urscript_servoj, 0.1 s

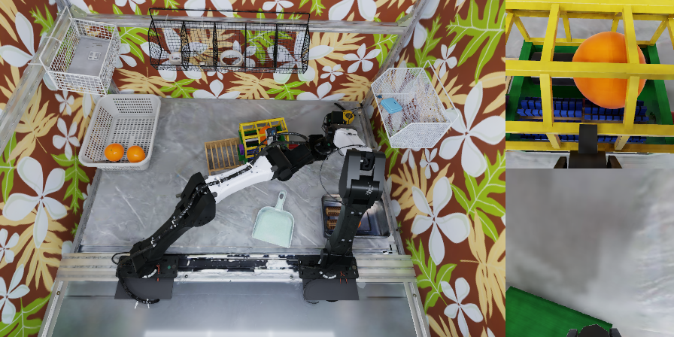R joints -4 118 84 -42 -26 74, 439 -259 47, 25 43 -87, -92 -18 -35, 19. L joints -60 142 135 -62 -50 -63, 381 -105 145, 78 18 -60, 21 -98 -2, 23. Camera -161 -26 981, 49 -2 -87, 0 -100 2
servoj([-0.0748, 2.0563, 1.4670, -0.7379, -0.4530, 1.2995]) # right
rq_move(203) # right
servoj([-1.0468, 2.4705, 2.3546, -1.0828, -0.8725, -1.1043]) # left
rq_move(191) # left

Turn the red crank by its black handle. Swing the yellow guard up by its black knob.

servoj([-0.0774, 2.0301, 1.4937, -0.8085, -0.4532, 1.2869]) # right
rq_move(215) # right
servoj([-1.0367, 2.4641, 2.3269, -1.0524, -0.8365, -1.0952]) # left
rq_move(203) # left
